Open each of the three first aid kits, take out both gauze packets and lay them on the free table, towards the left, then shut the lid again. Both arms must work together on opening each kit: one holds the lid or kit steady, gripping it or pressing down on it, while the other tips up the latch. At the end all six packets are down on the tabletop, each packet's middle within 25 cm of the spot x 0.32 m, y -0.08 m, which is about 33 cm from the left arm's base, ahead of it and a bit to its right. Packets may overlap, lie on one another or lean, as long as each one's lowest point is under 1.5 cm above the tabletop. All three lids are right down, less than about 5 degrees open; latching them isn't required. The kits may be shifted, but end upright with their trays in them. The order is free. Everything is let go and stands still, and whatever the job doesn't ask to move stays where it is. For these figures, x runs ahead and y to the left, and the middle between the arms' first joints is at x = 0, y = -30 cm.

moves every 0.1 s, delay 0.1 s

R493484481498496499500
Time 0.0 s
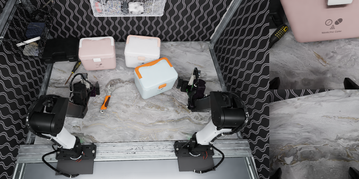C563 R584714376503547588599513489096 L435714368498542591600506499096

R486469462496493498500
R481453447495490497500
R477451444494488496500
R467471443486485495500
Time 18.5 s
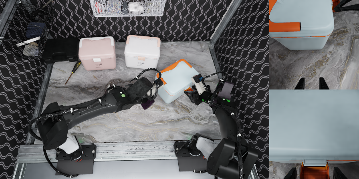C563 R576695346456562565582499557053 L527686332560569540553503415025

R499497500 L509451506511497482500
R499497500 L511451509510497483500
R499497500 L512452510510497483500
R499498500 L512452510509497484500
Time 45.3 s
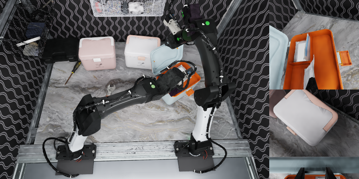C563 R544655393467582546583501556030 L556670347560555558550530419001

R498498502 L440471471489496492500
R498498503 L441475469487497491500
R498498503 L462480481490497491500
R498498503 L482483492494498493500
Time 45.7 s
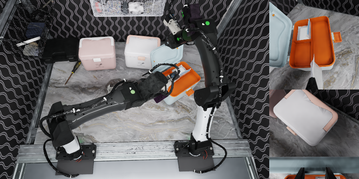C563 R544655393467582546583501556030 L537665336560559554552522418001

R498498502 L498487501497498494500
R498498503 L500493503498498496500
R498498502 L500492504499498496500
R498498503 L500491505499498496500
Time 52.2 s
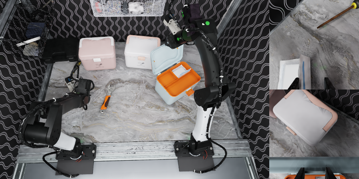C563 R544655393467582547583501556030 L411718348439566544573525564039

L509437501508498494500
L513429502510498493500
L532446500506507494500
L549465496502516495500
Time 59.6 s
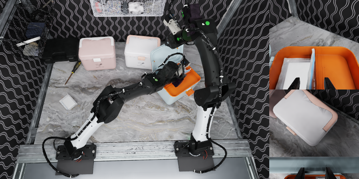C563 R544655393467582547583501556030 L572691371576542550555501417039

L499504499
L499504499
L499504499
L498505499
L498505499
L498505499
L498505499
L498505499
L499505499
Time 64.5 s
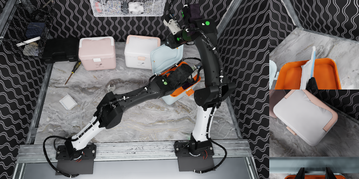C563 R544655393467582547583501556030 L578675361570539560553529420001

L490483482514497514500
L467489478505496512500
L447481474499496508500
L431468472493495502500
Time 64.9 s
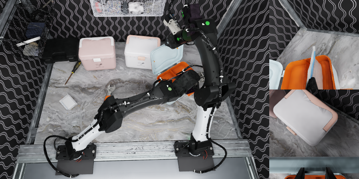C563 R544655393467582547583501556030 L576674354563543564547544424001

L429456471490495496500
L430463470486495492500
L431478468482496492500
L431491467479497493500
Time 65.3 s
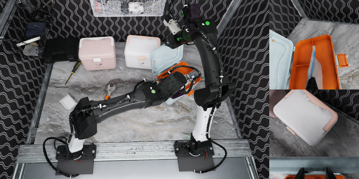C563 R544655393467582547583501556030 L555665343560549563551537422001

L431495467477498493500
L451496478483498495500
L473495486489499496500
L490498493494500497500
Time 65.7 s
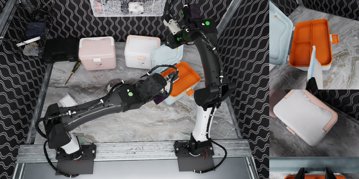C563 R544655393467582547583501556030 L538662334562556555555520419001

L494505495496500499500
L494503497
L493502498
L494501498
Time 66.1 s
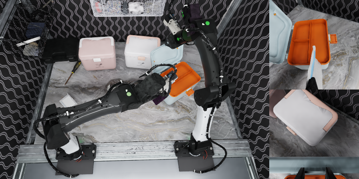C563 R544655393467582547583501556030 L537662333562557554555517418001

L494501498
L494501498
L494501498
L494501498
L494499498
L495495499
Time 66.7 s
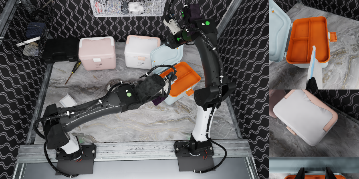C563 R544655393467582547583501556030 L537664333562558553555516418001

L496492500
L497493501
L498495501
L498495501
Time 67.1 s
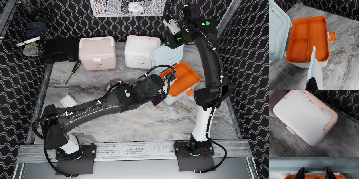C563 R544655393467582547583501556030 L536664333562558553555516418001

L498495501
L498495501
L498495501
L498495501
L498495501
L499496500
L499498500
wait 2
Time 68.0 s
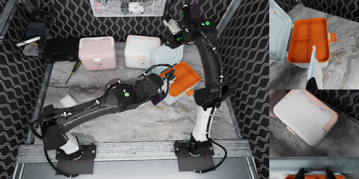C563 R544655393467582547583501556030 L536662333563557553555515418001

hold
L477510494500498505500
L453520488501496509500
R505498493504500503500 L434525483502494512500
R510496486508499505500 L428524484503492514500
R515494476512499508500 L428525486504492515500
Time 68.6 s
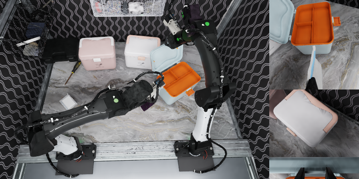C563 R544655393465580549583501556030 L521668327557562554556518419001

R518494472514500510500 L428530486503492516500
R518497473515500511500 L427534485503492518500
R516499475516500511500 L426534485503491519500
R515502477516500512500 L425533485503491519500
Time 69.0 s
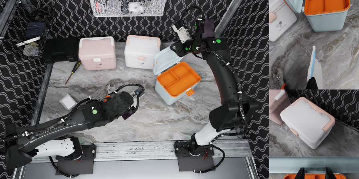C563 R550653384457567561582501557030 L498675321545567559560527424001

R515504478516500512500 L424533485503491519500
R519508472509500507500 L428534484503491519500
R522512466502500503500 L433535484502491520500
R526519461497500499500 L456540483502494517500
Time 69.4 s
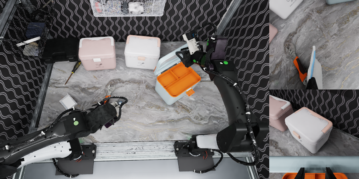C563 R556653375450551570582501558030 L476684315531570564561537430001

R529526456494501497500 L476543483502496514500
R529536453492501496500 L494544483503497510500
R528545452490500496500 L504542485504496507500
R524554456489499496500 L510537487501495500500
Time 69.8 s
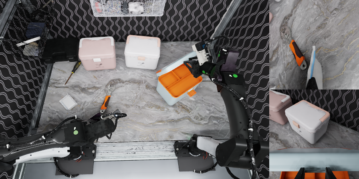C563 R566657363451551571582500557030 L469697307523573564556544430001

R521561460488499495500 L512535488496494495500
R516565467488499495500 L507542487489494494500
R513568471487499495500 L502545485486496496500
R508566477488499496500 L509531487486498490500
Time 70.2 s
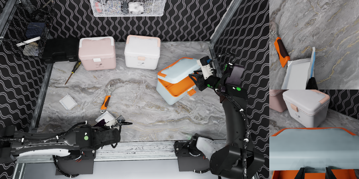C563 R573670353453555569583500556030 L473709303523575562560539430001

R506558482490499496500 L513523490486499487500
R503545487493499497500 L510515493490500490500
R503536491495500498500 L506514491492502496500
R502529493496500498500 L503513489493503500539
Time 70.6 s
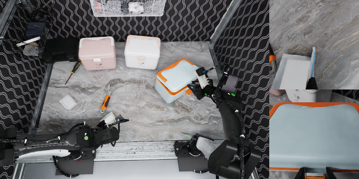C563 R575685349454561565582501557030 L475713303531575558567526431001

R501526494496500499500 L501512490494503503539
R501521494495500499500 L498510493496502504523
R500519495495500500500 L498507497498501503500
R500516495495501500500 L496484494497501501500
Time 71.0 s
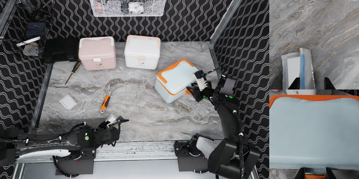C563 R575690348454561565582500558030 L476715301533578553566521428038

R500514494495501500500 L494461491495501499500
R500513494495501500500 L493441489493500498500
R501512494495501500500 L492435488492500498500
R500512494495501500500 L487464489493500504500
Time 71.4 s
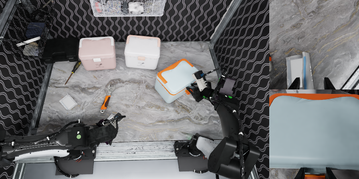C563 R575690348454561565582500558030 L478700299542576550567512427038

R500512494495501500500 L484492491495501509500
R500512494495501500500 L484510494497501511500
R501512494495501500500 L489509496498501509500
R500512494495501500500 L494505498499500506500
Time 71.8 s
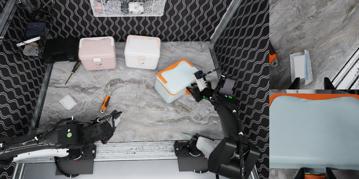C563 R575690348454561565582500558030 L476693297541578547567509426038

R500512494495501500500 L496504498499500505500
R500512494495501500500 L497503499500500504500
R501511494495501500500 L497503499500500504500
R500511494495501500500 L497503499500501504500
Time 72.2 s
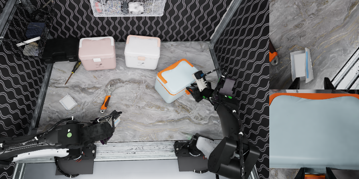C563 R575691348454561565582500558030 L475694297540579547567509426038

R500511494495501500500 L497503499500501504500
R500511494495501500500 L497503499500501504500
R501511494495501500500 L497502499500501504500
R500511494495501500500 L497503499500501504500
R500510494495501500500 L497503499500501504500
R500510494495501500500 L497502499500501504500
R501510494495501500500 L497502499500501504500
R500510495495501500500 L497502499500501504500
R500510494495501500500 L498502499501501504500
R500510494495501500500 L498502499501501504500
R501510495495501500500 L498502500501500504500
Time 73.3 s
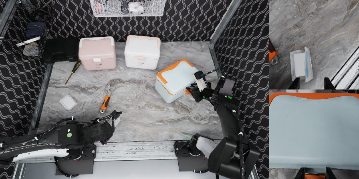C563 R575691348454561565582500558030 L475694297540579546567509426038

R501510495495501500500 L498501501501500504500
R500510495495501500500 L498501501501500503500
R500510494495501500500
R500509494495501500500
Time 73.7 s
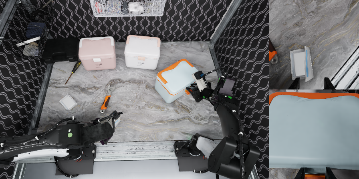C563 R575691348454561565582500558030 L475695296539580546567510426038

R501509495495501500500
R500499497498501500490
R500488500500500500490
R504487507
R508486514500502500490
R512488523 L501498501
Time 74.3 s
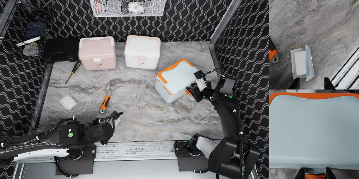C563 R575690349455562564582500558030 L474695296538580546566511426038

R515489528501504500490 L501497501
R518490533502505500490 L501498500
R520490536502507500490
R523490539503508500490
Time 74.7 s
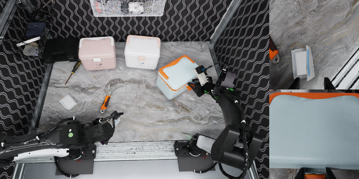C563 R578690356455563563582501557030 L474695297538580546566512426038

R525489541503509500490
R526488543503510500490
R527488545503510500490
R528487546503511500490
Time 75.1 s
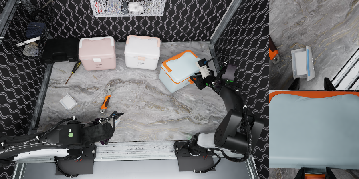C563 R584690367458563565585501553030 L474695296538580546566512426038

R528487547503511500490
R528487546503511500490
R527487547503510500490
R526488546503510500490
